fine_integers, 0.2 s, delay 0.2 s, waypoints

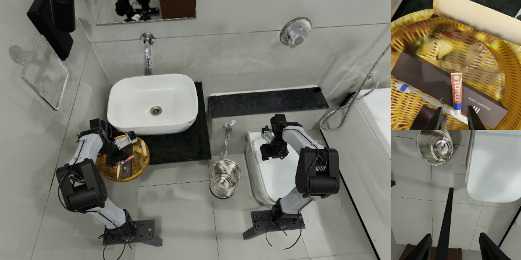R 267 -333 53, -3 2 -100, 12 -99 -2, 57. L 322 345 79, 14 -21 -97, -83 -56 1, 29. Camera -116 21 986, 52 -2 -86, -7 -100 -2
26687,-33307,5262,-31134,-1898,395,5738,32167,34516,7888,26499,-14025,3384,2923

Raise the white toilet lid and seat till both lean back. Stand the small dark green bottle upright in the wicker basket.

23771,-43461,569,-29875,6029,-2603,5814,31863,32771,16169,26517,-14041,3382,2992
